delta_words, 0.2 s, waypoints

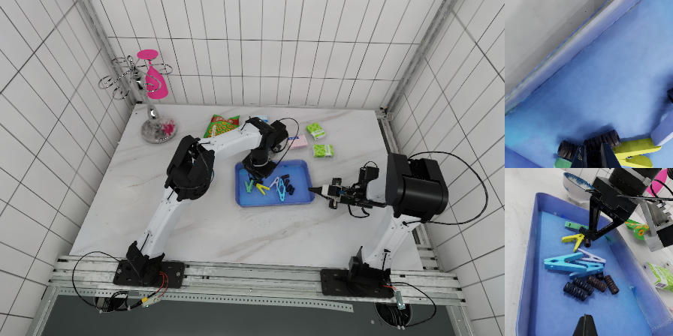R 199 782 452, -94 18 30, 19 -46 87, 0. L 17 803 517, -1 100 -1, 80 0 -60, 12. Camera 833, -1 82 57, 100 1 0

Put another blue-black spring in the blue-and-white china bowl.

R right 2 down 11 tipnear 2 cw 1 tipright 2 L up 8 tipaway 0 close 3
